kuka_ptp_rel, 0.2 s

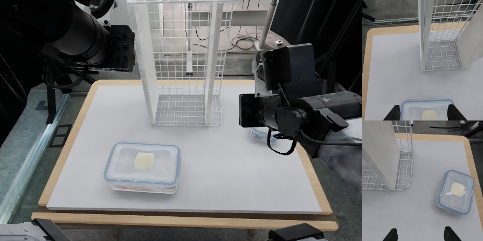R joints 12 55 46 -34 9 6, 294 -195 205, 74 0 -67, 2 -100 3, 50. L joints -35 75 92 -67 -19 -22, 292 95 338, 69 -7 -72, -10 -100 1, 51. Camera -64 -32 569, 66 2 -75, 1 -100 -1

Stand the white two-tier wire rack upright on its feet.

R: PTP_REL {A1 3.75, A2 -1.00, A3 -5.67, A4 8.57, A5 4.00, A6 1.14}
R: GRIP(49.7)
L: PTP_REL {A1 -5.21, A2 1.67, A3 -0.28, A4 3.87, A5 -5.49, A6 -2.71}
L: GRIP(50.4)
